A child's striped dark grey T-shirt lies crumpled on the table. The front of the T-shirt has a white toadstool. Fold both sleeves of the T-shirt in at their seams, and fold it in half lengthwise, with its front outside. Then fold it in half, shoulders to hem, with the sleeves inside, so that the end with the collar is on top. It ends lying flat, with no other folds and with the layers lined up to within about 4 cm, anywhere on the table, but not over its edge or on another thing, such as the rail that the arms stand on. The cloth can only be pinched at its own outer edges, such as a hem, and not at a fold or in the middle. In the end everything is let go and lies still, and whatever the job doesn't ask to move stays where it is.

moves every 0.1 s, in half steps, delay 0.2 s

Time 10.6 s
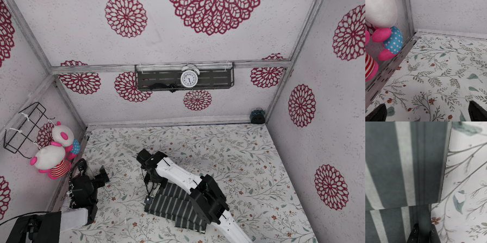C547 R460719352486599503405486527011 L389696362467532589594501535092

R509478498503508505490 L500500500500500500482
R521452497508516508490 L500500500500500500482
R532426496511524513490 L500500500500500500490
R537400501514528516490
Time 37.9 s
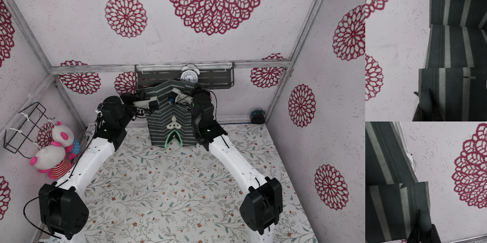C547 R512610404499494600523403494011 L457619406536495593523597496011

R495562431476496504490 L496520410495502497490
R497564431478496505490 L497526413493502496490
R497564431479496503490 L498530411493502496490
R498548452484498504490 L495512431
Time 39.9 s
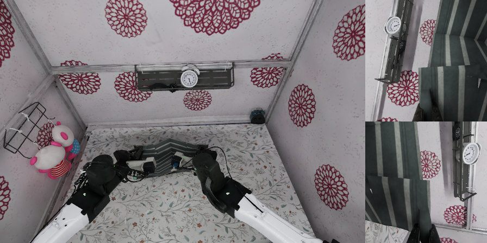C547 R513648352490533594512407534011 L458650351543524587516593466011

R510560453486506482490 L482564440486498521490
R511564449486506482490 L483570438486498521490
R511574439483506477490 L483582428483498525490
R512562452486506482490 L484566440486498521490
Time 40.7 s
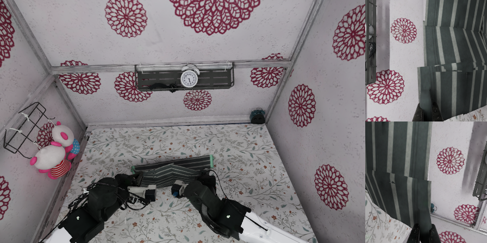C547 R514663336494545589499411545011 L457665334540541582502589455011

R515566450481508493490 L483568446481494503490
R516568446481508495490 L483572444481492503490
R516578438479508495490 L484584434479494503490
R515564450483508494490 L485570445481494503490
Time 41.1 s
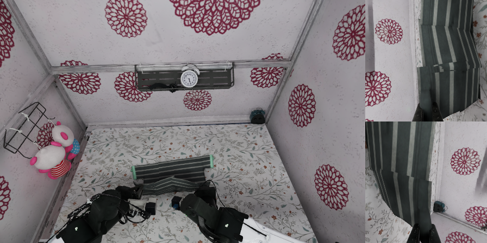C547 R514673327494554584498416554011 L458675324540550577500584446011

R517564451483508494490 L480568449481492503490
R515568448481508493490 L481570446481492503490
R514580437477508492490 L481582435479494503490
R513568450480506491490 L480572448481494503490
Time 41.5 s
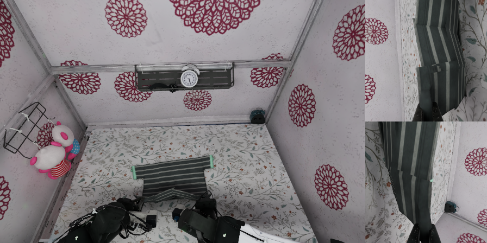C547 R515681319494561579499421561011 L458683315540557572500579438011

R515574450480508491490 L479572451481492503490
R515578448482508491490 L479574451481490503490
R513586441482506491490 L481582444479492503490
R514574452484506490490 L479572453483492504490
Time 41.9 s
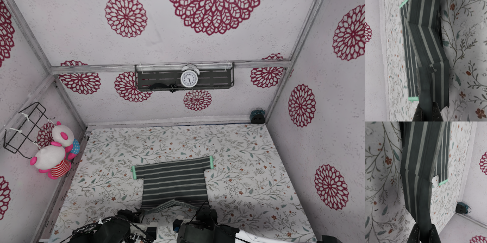C547 R515688312494566575499425566011 L458691308540562567500573432011

R514564460487506493490 L478564464485490502490
R513554466489506493490 L478554472487490501490
R512554468492506492490 L480552474489492503490
R511548472494506492490 L479548478489494503490
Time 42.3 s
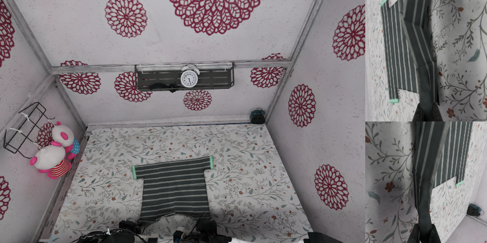C547 R516697305495571570499430571011 L458700300540568561500567426011

R512540478494504492490 L482542481491494504490
R510532484496504493490 L481538485495496505490
R509528488498504493490 L483534485495496505490
R509528488498502491490 L480534489497496505490
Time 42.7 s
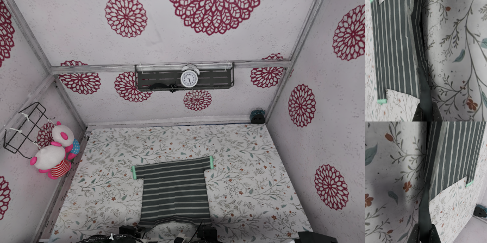C547 R516702302496573568500432573011 L458703297540571558502563422011

R510530486496502491490 L482534489496496507490
R510528486497502489490 L482534489496498507490
R510528486497502489490 L482532489497498505490
R511524490499502489490 L481528493499498506490
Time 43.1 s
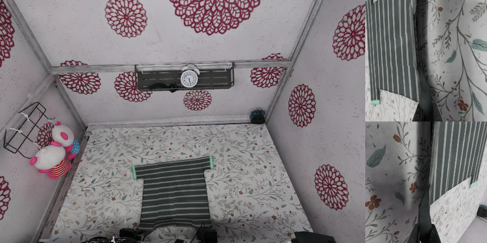C547 R516704300495574567500432574011 L458706295540572556502561421011

R512520493499502489490 L483524496499498506490
R513516497501502490490 L484520498
R513516497501502490490 L484518498
R513516497499502487490 L484518498
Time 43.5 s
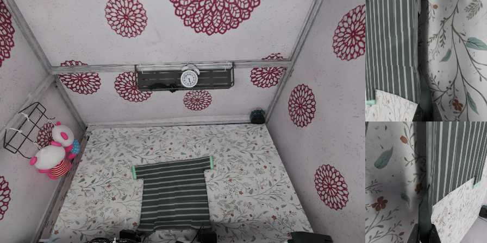C547 R515705299495574567501433574011 L458707295539573556502560420011

R513514497499500487490 L484518498500500506490
R511510499501500490490 L488514499
R511504499500500494490 L492506500
R508502500 L494502500
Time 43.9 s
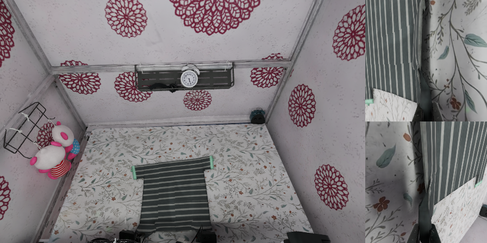C547 R516707299497574567499433574011 L456709294538574555502559419011

R508502500 L496502501
R506502500 L496504501
hold
hold
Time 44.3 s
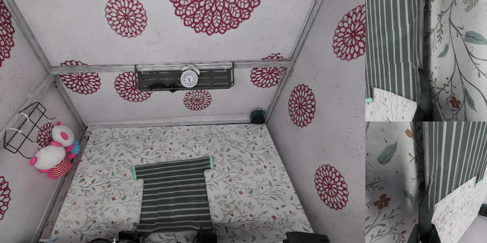C547 R517707299499574567498433574011 L456709295538574556502560420011

hold
hold
hold
R497480520506500501490 L499480520507498498490
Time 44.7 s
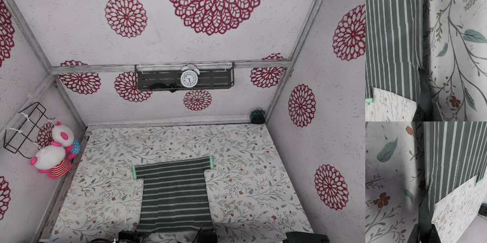C547 R517707299499574567498433574011 L456709295538574556501560420011

R495458542511502505490 L500458539514498495490
R492424572518502509490 L503424571521498491490
R485390597527502515490 L514392590528500487490
R476368611533498517490 L525366603534504482490
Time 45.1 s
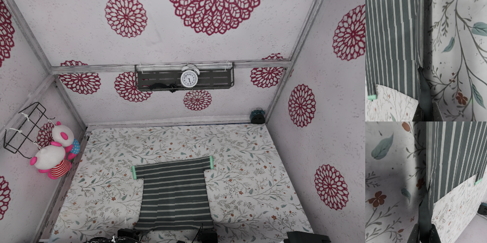C547 R519705303501574568499432574011 L453708299534573560502563422011

R472360617537496516490 L535356606538510481490
R472360617538494514490 L535358606538512481490
R472360617540494514490 L535360604540514481490
R470354618542494515490 L535352606542514480490
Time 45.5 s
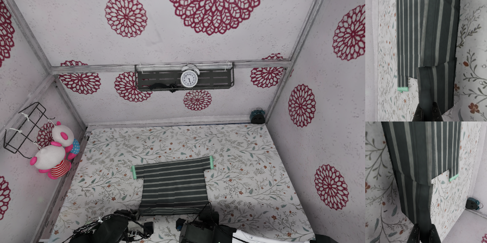C547 R518690318498565576506425565011 L452692316534562571509573432011

R472384586533494515490 L535380573535514482490
R470378585533494517490 L534374577538512481490
R472374592533494517490 L531368582538510481490
R472354610536496522490 L525352603542508480490
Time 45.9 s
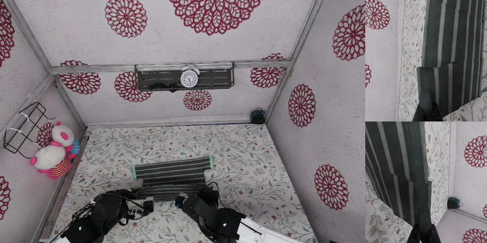C547 R517676332497555583508417555011 L454679329536551578511581442011

R474380586532496519490 L523370578536508480490
R471378583532494519490 L524366576540508479490
R473374590534496519490 L523364580540508479490
R474352611540498522490 L519348604545506478490
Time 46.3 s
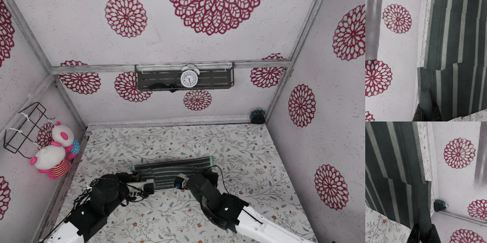C547 R516663346495546589512412546011 L455665344538539584515587453011

R480372586536498522490 L518368577540506481490
R479366583538496522490 L518362575542508482490
R481364592539496518490 L519362581541506484490
R482382580535496517490 L513382571535506486490
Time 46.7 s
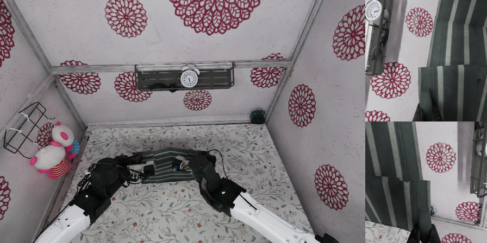C547 R514651359494536593517409537011 L456653358538526589520591464011

R489374590537500516490 L511378579536504489490
R490372596542500513490 L509378587535504490490
R487382581538500514490 L510390573533504492490
R495378592542504513490 L506388580535502492490
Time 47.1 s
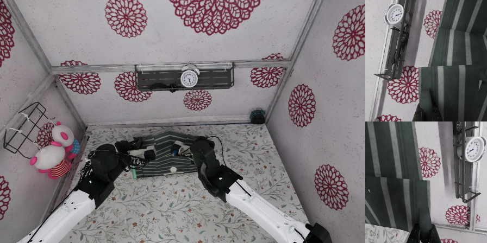C547 R512642371494528596519406529011 L456643370538518591522594473011

R496370598545504511490 L505386586534502494490
R494380579540502512490 L506396572531502493490
R503374587545504511490 L502392581533502494490
R502368591547504510490 L503392585534502496490
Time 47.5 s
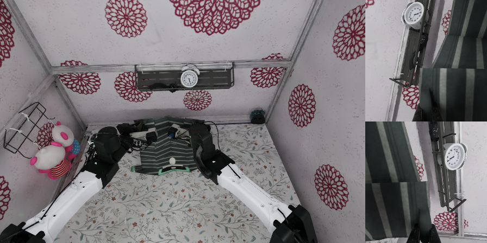C547 R511633386496517598521404517011 L456633385536508593523596483011

R499378576543502511490 L503402571530502495490
R505378584543504509490 L501402579530500495490
R507382578542504506490 L500406574530500497490
R503366592548506508490 L502392589532500498490
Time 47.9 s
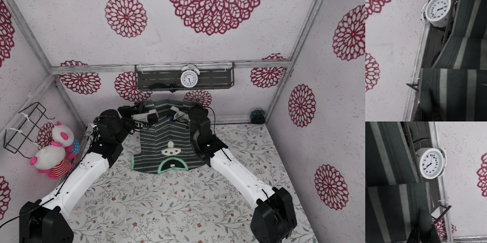C547 R510625398499506600522403507011 L456624397534500594523597492011

R509380579544506507490 L497412576527500499490
R509396562538504506490 L497432561521502499490
R510408544533502506490 L500448548515502500490
R512412534530502505490 L502454542513502499490
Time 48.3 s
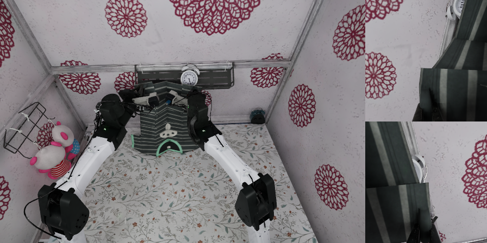C547 R509614413502492600523403492011 L456612411532487594524597505011

R514424524526502504490 L501462529511502499490
R514438518522502503490 L500470523508502500490
R514454510516502502490 L499480512506504500490
R514462503514502502490 L498482508506504500490
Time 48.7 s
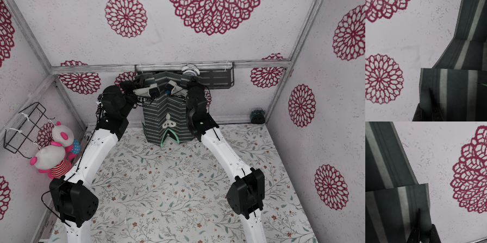C547 R509607419503484599524404484011 L457607417531484593524597509011

R515464500512500501490 L497486503506504500490
R515460498514500503490 L498484501507504498490
R515460498514500503490 L498484501507504498490
R516460496514502503490 L500484502507504498490
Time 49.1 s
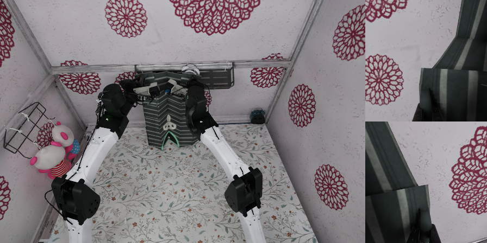C547 R509608419502484599523404484011 L456607418532484594523597509011

R516462496514502503490 L500484502507502498490
R509470496512502503490 L500484500507502498490
R503480497509500504490 L501486496
R499488498505500503490 L501488496
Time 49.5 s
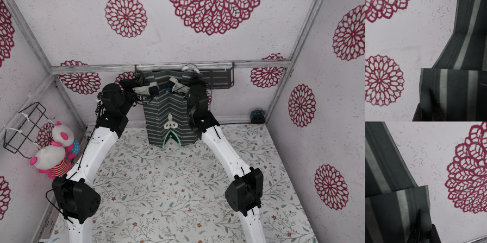C547 R511604419503481598524405480011 L456606419533483593523597510011

L499492498
L498496500
R498504501
R498504500
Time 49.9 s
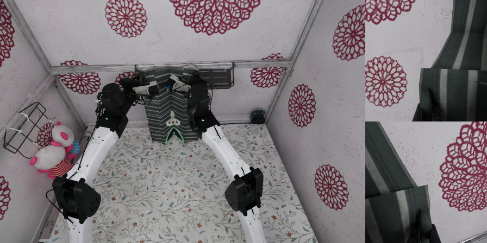C547 R511602419504478597525406478011 L456605418533480592524596512011

hold
hold
hold
hold
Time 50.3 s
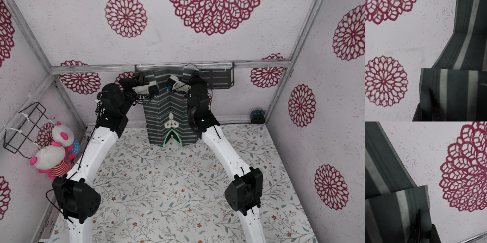C547 R511602419504478597525406478011 L456605418533480592525596512011

hold
hold
hold
hold
